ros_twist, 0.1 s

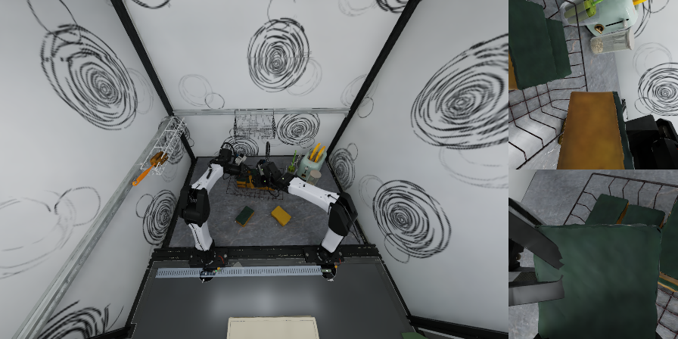R 358 46 202, 51 52 -68, 37 -85 -37, 52. L 392 74 221, 10 -88 -47, -22 -48 85, 26. Camera -129 65 889, 64 -1 -77, -2 -100 0

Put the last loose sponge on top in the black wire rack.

right_twist: {linear: {x: 0.001, y: -0.004, z: -0.001}, angular: {x: 0.00, y: 0.00, z: 0.00}}
right_gripper: {position: 0.018}
left_twist: {linear: {x: 0.000, y: 0.000, z: 0.000}, angular: {x: 0.00, y: 0.00, z: 0.00}}
left_gripper: {position: 0.000}
